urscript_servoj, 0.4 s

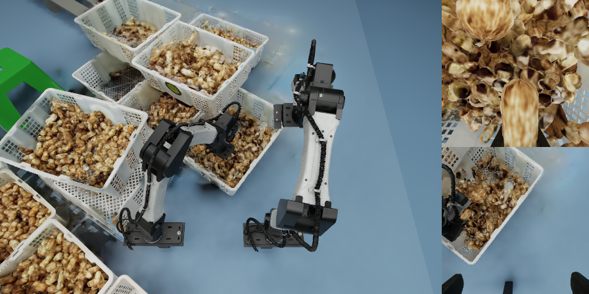R joints -12 78 98 -83 -7 -11, 282 -246 495, 46 3 -89, 2 -100 -2, 94. L joints -35 119 73 -30 1 -1, 340 -34 171, 18 -16 -97, -56 -82 3, 24. Camera -175 -41 1124, 50 2 -87, 1 -100 -1
servoj([-0.2082, 1.3620, 1.7097, -1.4546, -0.1215, -0.1917]) # right
rq_move(0) # right
servoj([-0.6175, 2.0801, 1.2657, -0.5149, 0.0249, -0.0188]) # left
rq_move(191) # left

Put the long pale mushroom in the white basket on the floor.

servoj([-0.6270, 2.1930, 1.1959, -0.2940, 0.0048, 0.0039]) # left
rq_move(195) # left
